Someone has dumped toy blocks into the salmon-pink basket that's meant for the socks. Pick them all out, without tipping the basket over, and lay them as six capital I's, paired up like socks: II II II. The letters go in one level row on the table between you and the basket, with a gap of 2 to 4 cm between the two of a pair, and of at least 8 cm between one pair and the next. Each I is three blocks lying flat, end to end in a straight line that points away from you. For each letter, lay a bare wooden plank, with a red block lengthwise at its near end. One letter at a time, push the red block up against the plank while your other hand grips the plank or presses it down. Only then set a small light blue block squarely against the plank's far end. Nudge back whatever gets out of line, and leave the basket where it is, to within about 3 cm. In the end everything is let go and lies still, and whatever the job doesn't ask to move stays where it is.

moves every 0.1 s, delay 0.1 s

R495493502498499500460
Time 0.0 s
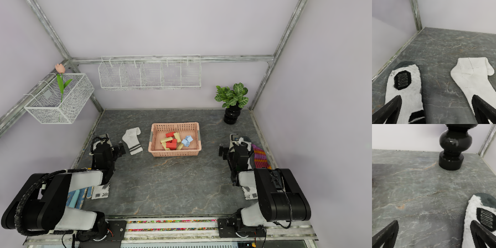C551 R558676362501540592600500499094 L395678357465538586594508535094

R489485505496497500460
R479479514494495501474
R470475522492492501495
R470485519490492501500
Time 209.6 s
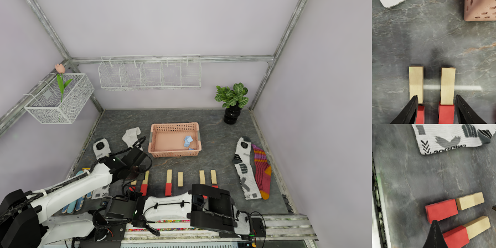C551 R428683288450577540523467592000 L440682314499595532600500502050

R507506494500501497500 L486501497
R507506494500501497500 L491499499
R507506494 L493499500
R507506494 L494499501502502499500
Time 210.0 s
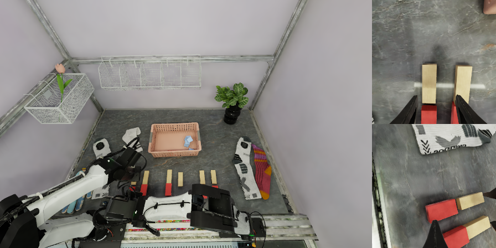C551 R429683288450577540523467592000 L434684313498595530600502501050

R507506495 L494499501503501499500
R506505496 L495498502503501498500
R505504499 L497497503503501498500
R503502500 L499496504503501498500
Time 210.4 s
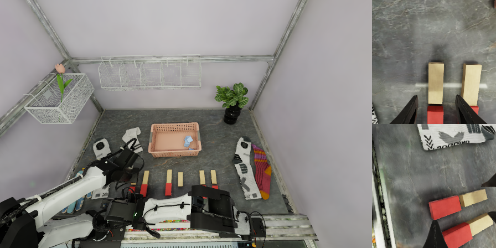C551 R430684287451578540522467592000 L432685312498596529600502501050

R502501500 L502495504503501498500
R502501500 L502495503503501498500
R502501500 L502495503502501498500
R502501500 L502495503502501498500
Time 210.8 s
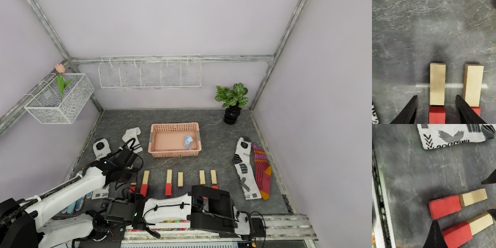C551 R430684287452578540523467592000 L431685312498595530600502500050

R502501500 L502495503502500498500
L502495503502500498500
L503495503502500498500
L502495503502500498500
L502495503502500498500
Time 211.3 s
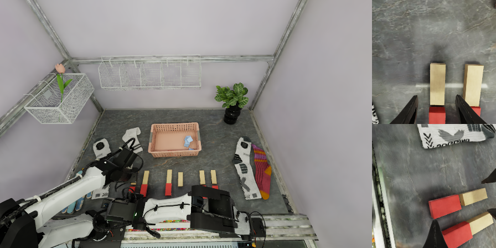C551 R430684287452578540523467592000 L431685312498595530600502500050

L502495503502500498500
L502495503502500498500
L502495503503500498500
R496507498 L502503503503501498500
R493514498 L501509503
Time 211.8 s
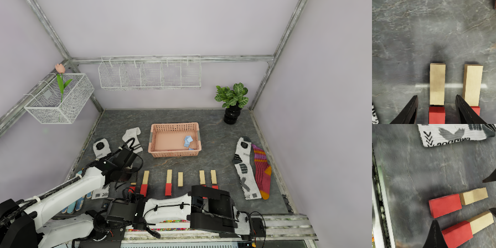C551 R430685287452578540523467592000 L431685313499595530600501500050

R492517497 L500514502
R491519498 L501514504
R491514500 L503513506
R490509501 L503513506
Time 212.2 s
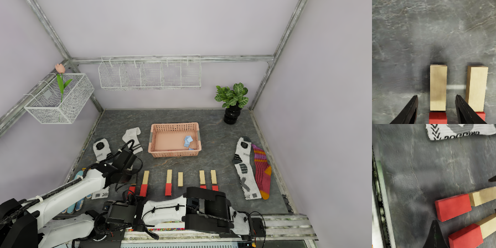C551 R430690286454579540522466592000 L431688313500595531600501500050

R490507501500500503500 L502512505
R491504501 L501508504
R493502501 L501508504
R494501501 L502508504
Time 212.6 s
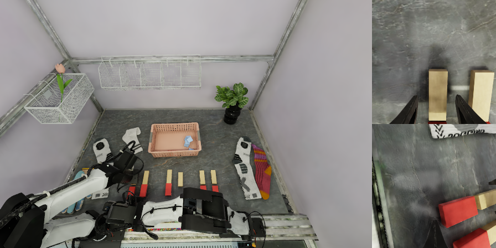C551 R429692286453579540522466592000 L431691314500595532600500500050

R494501501 L502510503
R495501501 L501509502
R495501501 L501506502
R495501501 L501504502
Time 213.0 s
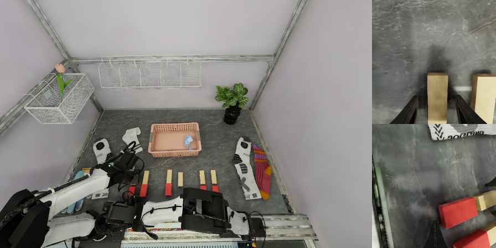C551 R429692286453579540522467592000 L431693314500595532600500500050

R495501501 L501503501
R495501501 L500503500
R496502501 L500503500
R496501501 L500504500
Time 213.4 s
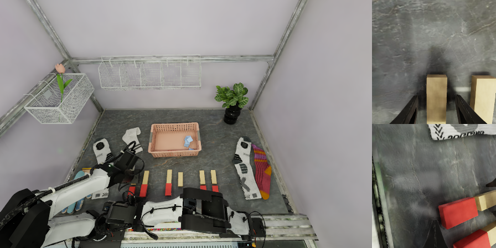C551 R429692286453578540522467592000 L432693315500594533600500499050

R496499501 L500504500
R496498501 L500503499
R497499501 L500503499
R497498501 L500503499
R497498501 L500503499
R497499501 L500503499
R497499501 L500503499
R497499501 L500503499
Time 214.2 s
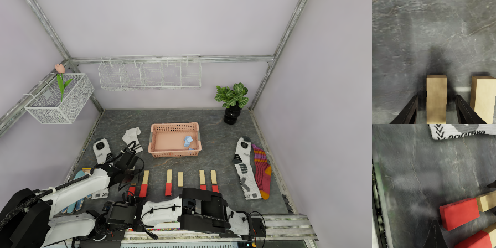C551 R428693286453578540522467592000 L432694315500595533600500499050

R497499501 L500502499
R497499501
R497499501
R497498501
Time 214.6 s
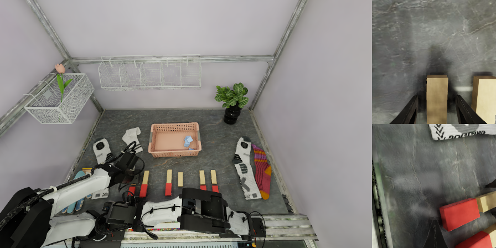C551 R428693286452578540522467592000 L432694315500595532600500499050

R497498501
R498497501
R498498501
R499498501
R499498501 L500500500499500500460
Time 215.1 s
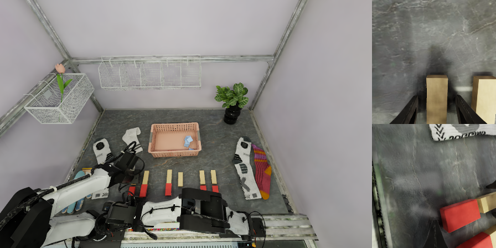C551 R428693286452578540522467592000 L432694315500595532600500499050

R499498501 L500500500500500500460
R499498501 L500500500500500500468
R499498501 L500500500500500500478
R499498501 L500500500500500500478
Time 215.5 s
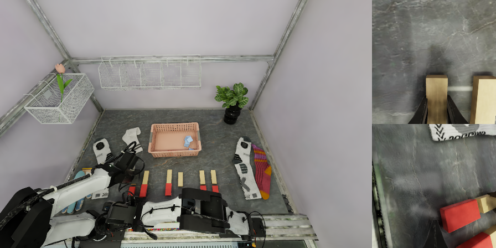C551 R428693286452578540522467592000 L432694315500595532600500499024

R499498500 L500500500500500500478
R499498505
R499499510
R499499509
R499499510
R499500509
R498500508
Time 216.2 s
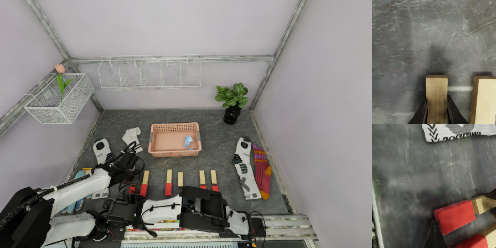C551 R428692288452578541524467591000 L432694315500595532600500499024

R498500506
R498500506
R499501507
R500502507
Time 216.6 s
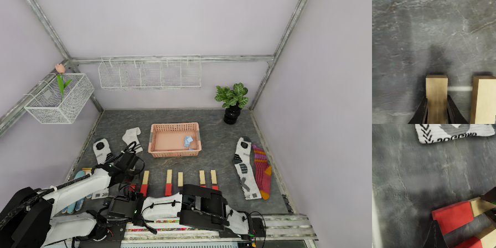C551 R427692291452578541524467591000 L432694315500595532600500499024

R499502506
R499502503
R499502501
R500502501
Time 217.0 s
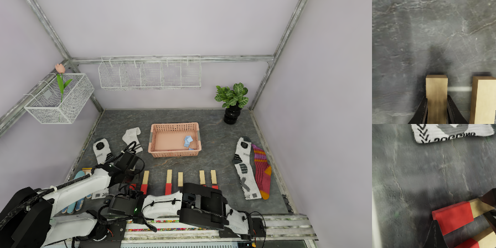C551 R427692292452578540523467591000 L432694315500595532600500499024

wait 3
R500502501
R500502501
R500501501
hold
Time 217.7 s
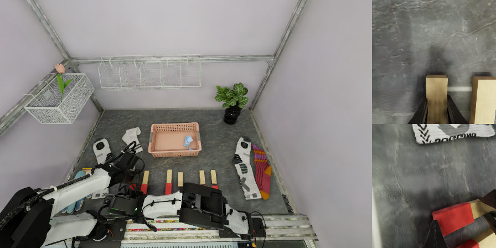C551 R427692292451578540522467592000 L432694315500595532600500499024

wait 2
R501501497 L499498500
R501501492 L499496500
R501499489 L499497500
R501497487 L500497500
R503489489 L500496500
R504481490 L500496500
R510472493500502500500 L500496500500500500521
R516463496500504501500 L500496500500500500521
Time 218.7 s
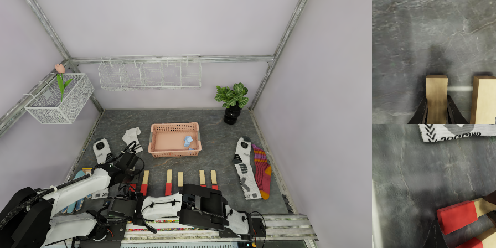C551 R428692290453579539521467592000 L432694315500595532600500499024

R528461500500506502540 L500496500500500500518
R539463502500507503540 L501495503
R546474504500507501536 L501495503
R549485508499509500511 L501496503
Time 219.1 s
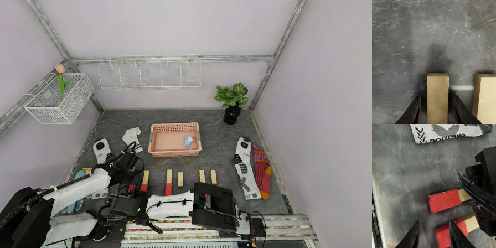C551 R434684290453578540524468592042 L431695314500595531600500499043

R549490510498510500506 L501496503
R551491514498512500500 L501495503
R538490511499510501500 L501495503
R536490513498512502500 L502490502
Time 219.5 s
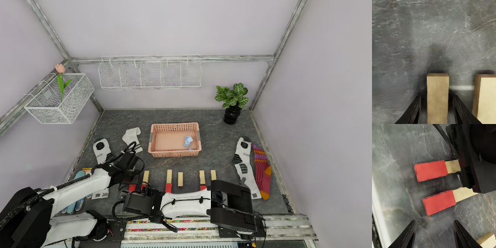C551 R448683293457580541531470590050 L431695314500595531600500499043

R538493515497514502500 L502484502
R547496520495516501500 L502479502
R536494515496513501500 L504480505
R535494514495514502500 L504479504
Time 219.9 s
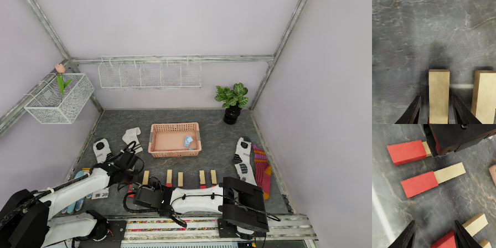C551 R458682299462581544542473587050 L431692313499595530600501499043

R537497514494515502500 L503478502
R540500513493515501500 L503477502
R543499516492518501500 L505473503503501499500
R543498516491520502500 L506472501503502499500
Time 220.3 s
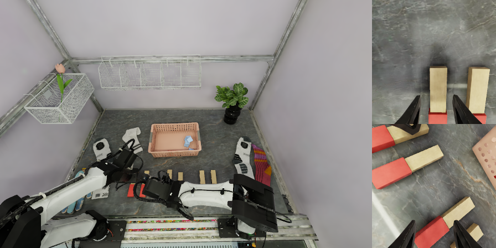C551 R467682305467583546555477581050 L431688313499595530600501499043

R536499509492516502500 L505476501
R539500509492518502500 L513480501504507501460
R541501508491520502500 L521483502505512502460
R534501505492516501500 L519486503505510502479
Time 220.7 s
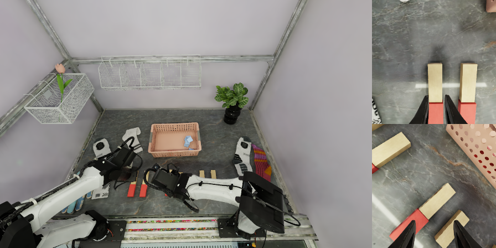C551 R476681312474585546569483570050 L433683312501595530600501495011

R538501505492518501500 L524487506508513502500
R541501504491519502500 L529490507509517503500
R548502504490523502500 L539491506511522504500
R552501505489525502500 L543492508512524503500
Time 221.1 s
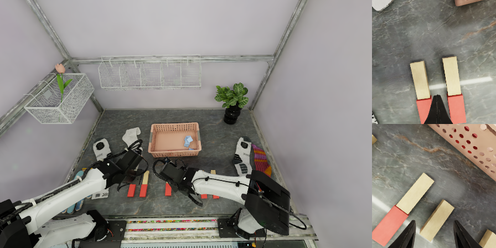C551 R486682317481588544581489557050 L439682310503594533598504479000

R550502501489525502500 L546491508514524502500
R550503497489525502500 L548491507515524501500
R549504494489525502500 L550490503515524500500
R548504492489525503500 L551490501515523500500
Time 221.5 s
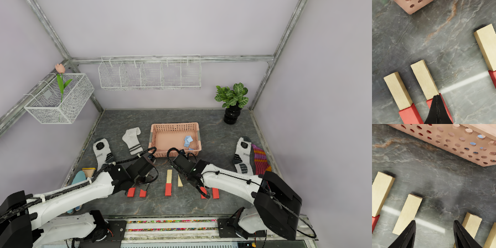C551 R500682322489591540594496535050 L450683308509592537588510454000

R544504490490524502500 L551490498515523499500
R540504487491522502500 L551490495515522499500
R528503486493515501500 L539489500513516497500
R524503486493512501500 L539488497513515497500
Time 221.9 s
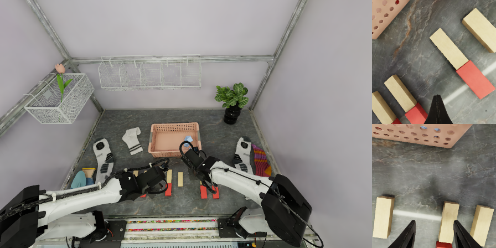C551 R511682324495593535599501512050 L461684303517589541573517434000

R522502486494511501500 L542488494513516496500
R520502487495510500500 L537490495511514497500
R516502487496507500500 L542489491511515496500
R511502488497504499500 L544487491511515495500
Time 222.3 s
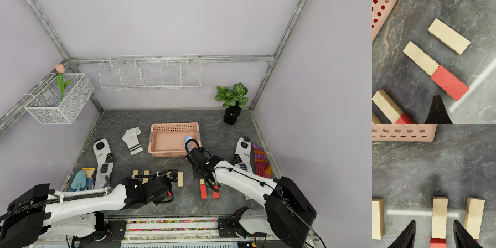C551 R516682324497595532600503502050 L469685299524587544560522423000

R509502489497502499500 L544487491511514495500
R509501489497501499500 L548487489510515494500
R509501490 L549486489510514494500
R509501490 L553486487510515494500
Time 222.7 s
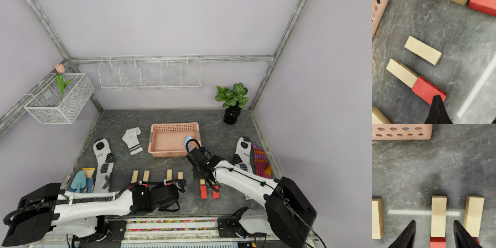C551 R516683323497595532600503500050 L478686295530584544547527416000

R508501490 L543486492509510494500
R508501490 L543486494508509493500
R508501490 L546487494508509493500
R508501490 L554488490507511493500
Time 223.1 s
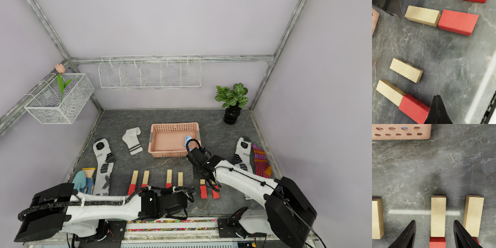C551 R516683323497595531600504500050 L487686291536582544537531412000

R508501490 L546488492506509493500
R508501490 L546489494506507493500
R507500491 L544490496505506493500
R504500494 L547491496505506493500
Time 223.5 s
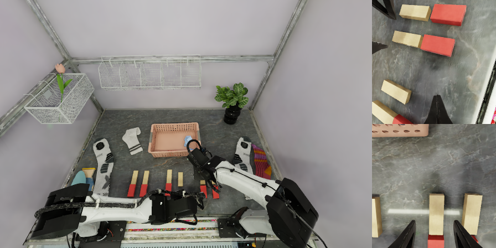C551 R517683322497595531600503500050 L498686289541580543528533410000

R502500497 L538491497504504494500
R501501498 L533491498503504494500
L530492498503503494500
L529494497503503494500
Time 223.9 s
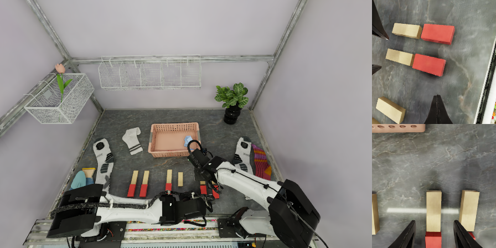C551 R518683321498595530600502500050 L507687288544579542524535410000

L527494496502503495500
L525493496502503495500
L522492497502502494500
L516494497502502495500
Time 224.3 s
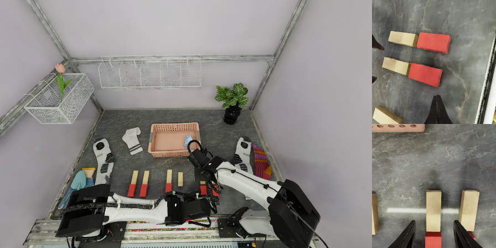C551 R518683321498595530600502500050 L512688288545579542522536409000

L511497497501501496500
L509499497501501497500
L508499497501501497500
L508499497501501497500
L508499497501501497500
L508498496501501497500
L508498497501501497500
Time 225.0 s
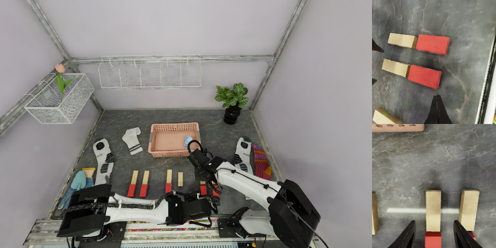C551 R518683321498595530600503499050 L512688288546578542521536409000

L507499497501501497500
L507498498501500497500
L506499498
L506499498
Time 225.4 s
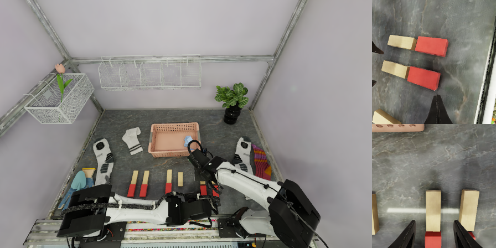C551 R518683321498595530600503499050 L513688288546578542521536409000

L506499498
L505499499
L505499499
L505499499
L505499499
L505499499
L504499499
L503499499
